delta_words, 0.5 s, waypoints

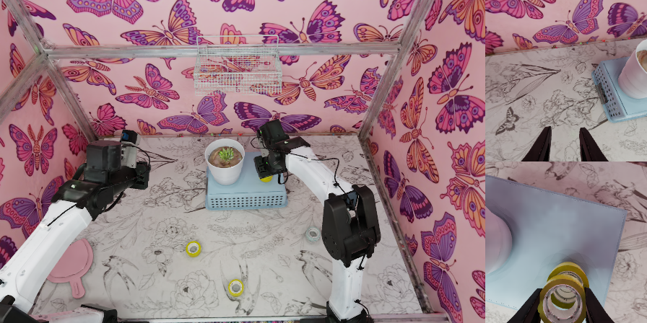R 75 751 585, -16 88 45, 95 0 32, 43. L -286 634 500, 13 61 79, 99 0 -16, 30. Camera 892, 0 77 63, 100 0 0

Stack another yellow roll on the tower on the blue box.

R right 1 away 9 tipaway 2 cw 2 tipleft 1 close 10 L right 0 tipaway 0 open 1
